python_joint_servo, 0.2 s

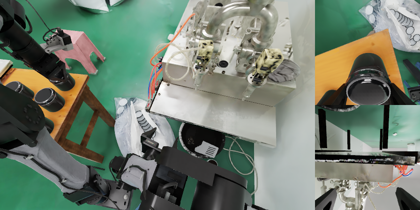R joints 77 125 66 -45 71 -75, 221 41 27, 89 -30 -33, 31 95 -2, 91. L joints 31 111 120 -92 0 53, 326 425 218, 10 7 -99, -38 -92 -10, 62. Camera 51 -1 582, 47 15 -87, 16 -98 -8
right.servo_j([1.344, 2.173, 1.152, -0.792, 1.232, -1.316])
right.gripper.move(0.091)
left.servo_j([0.534, 1.944, 2.099, -1.598, 0.008, 0.923])
left.gripper.move(0.062)

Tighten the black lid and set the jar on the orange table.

right.gripper.move(0.092)
left.servo_j([0.545, 1.938, 2.083, -1.595, 0.021, 0.923])
left.gripper.move(0.046)
